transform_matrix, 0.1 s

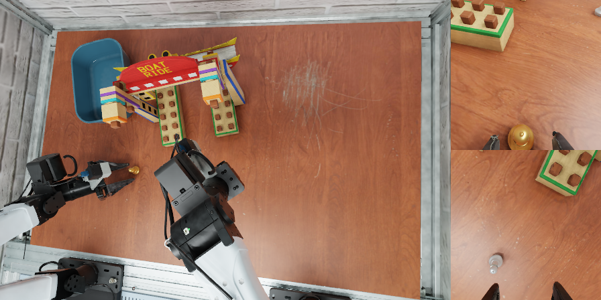R 306 -75 135, 29 7 -95, 60 -79 12, 43. L 294 214 32, 37 -77 -53, -89 -46 4, 41. Camera 318 -181 696, 9 17 -98, 7 -98 -17
right matrix: 0.741 0.603 0.294 0.306 0.611 -0.788 0.074 -0.075 0.276 0.125 -0.953 0.135; gripper: 0.043
left matrix: 0.270 -0.889 0.370 0.294 -0.454 -0.456 -0.766 0.214 0.849 0.039 -0.526 0.032; gripper: 0.041

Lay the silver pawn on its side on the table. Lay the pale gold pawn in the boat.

right matrix: 0.679 0.498 0.539 0.339 0.471 -0.859 0.200 -0.073 0.563 0.118 -0.818 0.183; gripper: 0.044
left matrix: 0.253 -0.893 0.371 0.300 -0.483 -0.449 -0.752 0.214 0.838 0.011 -0.545 0.038; gripper: 0.042
